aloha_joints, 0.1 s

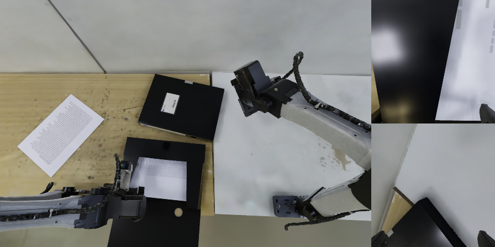R joints 35 104 78 -37 17 94, 387 -187 126, 53 1 -85, -75 -45 -48, 93. L joints -90 76 32 -45 -13 -86, 40 219 23, 23 -3 -97, -7 -100 1, 93. Camera 57 3 737, 33 2 -95, 2 -100 -2
[-1.566, 1.319, 0.559, -0.780, -0.231, -1.494, 0.99, 0.616, 1.815, 1.364, -0.642, 0.303, 1.641, 1.00]

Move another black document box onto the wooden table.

[-1.576, 1.312, 0.562, -0.808, -0.247, -1.510, 1.00, 0.616, 1.815, 1.364, -0.642, 0.303, 1.641, 1.00]
